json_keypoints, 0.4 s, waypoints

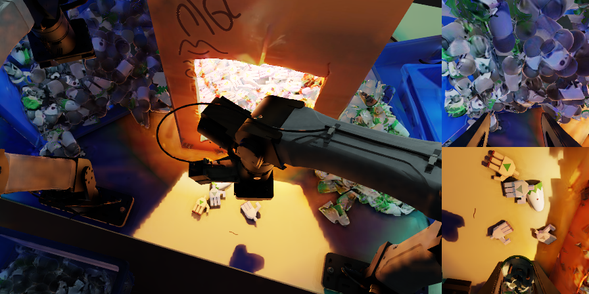R 104 -26 102, 1 3 -100, 97 26 2, 30. L 245 396 188, 27 29 -92, 58 -81 -8, 56. Camera -113 -30 717, 41 12 -90, 27 -96 0
{"right": {"points": [102.0, -28.5, 221.5, 79.4, -32.1, 101.0, 128.0, -18.9, 102.0]}, "left": {"points": [212.1, 361.7, 297.9, 266.8, 365.4, 184.7, 222.7, 426.6, 190.7]}}

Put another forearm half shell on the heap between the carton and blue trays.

{"right": {"points": [123.5, -204.7, 234.5, 113.1, -189.0, 113.8, 156.7, -200.2, 117.1]}, "left": {"points": [104.6, 253.3, 297.0, 138.9, 237.9, 176.8, 112.7, 309.0, 184.4]}}
